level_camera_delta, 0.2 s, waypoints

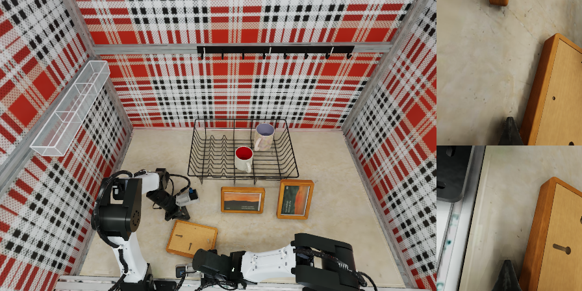R -98 872 181, -59 77 22, -7 -33 94, 0. L -146 871 356, 59 78 -21, 13 -35 -93, 0. Camera 887, -2 77 64, 100 2 0

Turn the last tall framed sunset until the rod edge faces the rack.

R528498515501498500500 L473496480503504501500
